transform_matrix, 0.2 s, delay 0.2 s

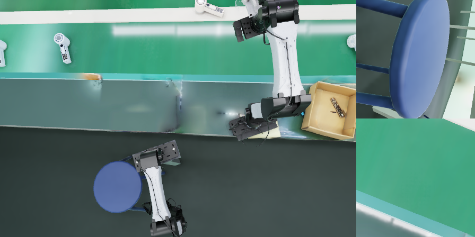R 277 -278 297, 44 0 -90, 0 -100 0, 95. L -204 387 -246, 44 78 -45, 21 40 89, 95. Camera -136 37 1037, 25 4 -97, -32 -94 -12
right matrix: 0.899 0.001 0.439 0.277 0.002 -1.000 -0.002 -0.278 0.439 0.003 -0.899 0.297; gripper: 0.095
left matrix: -0.874 0.208 0.438 -0.204 0.485 0.403 0.776 0.387 -0.015 0.891 -0.454 -0.246; gripper: 0.095

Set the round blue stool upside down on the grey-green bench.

right matrix: 0.899 0.001 0.438 0.276 0.002 -1.000 -0.002 -0.278 0.438 0.003 -0.899 0.297
left matrix: -0.886 0.161 0.436 -0.179 0.464 0.336 0.820 0.399 -0.014 0.928 -0.372 -0.284
